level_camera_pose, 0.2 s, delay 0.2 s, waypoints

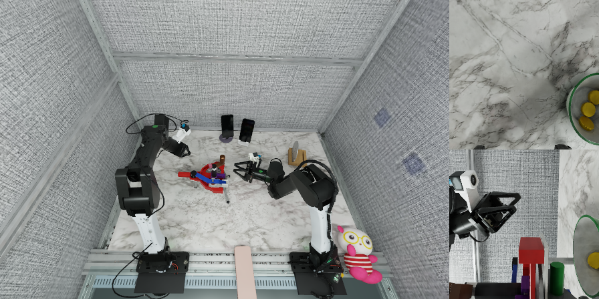R 75 760 481, -96 -1 29, -1 100 1, 50. L -178 722 549, 40 86 32, 81 -17 -56, 46. Camera 882, 2 79 62, 100 -2 0
R519690370404499529499600501050 L456681387540586532581483444046

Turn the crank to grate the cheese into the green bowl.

done
